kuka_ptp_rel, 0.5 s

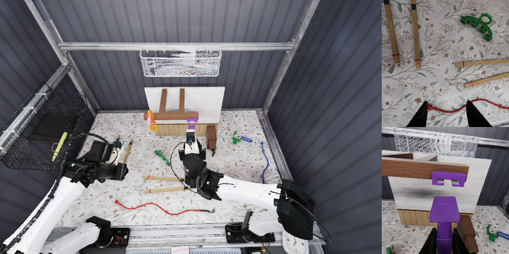R joints 61 77 45 29 61 -2, 305 -69 297, 100 -2 -4, -2 -100 7, 18. L joints -17 57 55 -61 0 -8, 223 239 181, 44 -13 -89, -17 -98 5, 44. Camera -131 -53 891, 64 -2 -77, -2 -100 0

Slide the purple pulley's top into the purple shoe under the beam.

R: PTP_REL {A1 -0.16, A2 -0.07, A3 -0.38, A4 0.63, A5 -0.50, A6 -0.10}
R: GRIP(0.0)
L: GRIP(44.4)
